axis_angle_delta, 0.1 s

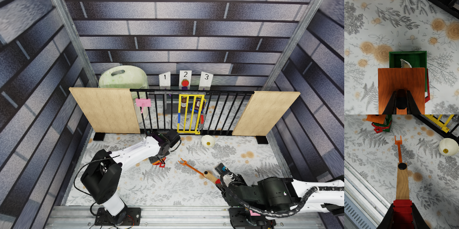R 87 -133 189, 50 39 -77, 66 -75 5, 23. L 264 148 85, 31 22 -92, 51 -86 -3, 14. Camera -128 70 886, 64 -1 -77, 0 -100 1

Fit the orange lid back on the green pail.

right rotation: 0.27 0.41 0.87 0.2; gripper: 0.0
left position: 0.7 -0.8 0.6; rotation: -0.02 -0.95 0.30 2.1; gripper: 0.0
